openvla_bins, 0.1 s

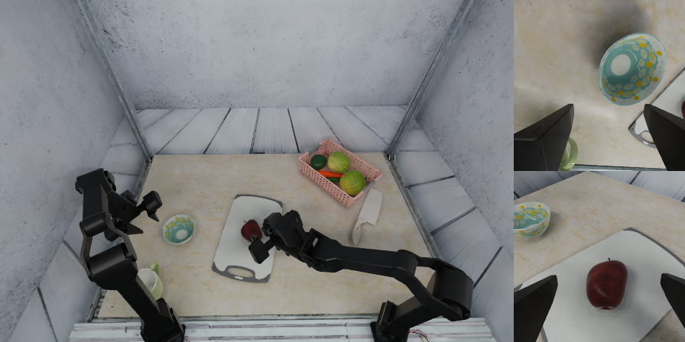R 20 183 824, -56 -13 81, 74 -51 43, 86. L -352 176 841, 34 56 75, 80 -59 8, 59. Camera 888, -1 -66 -75

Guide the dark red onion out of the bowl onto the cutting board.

done
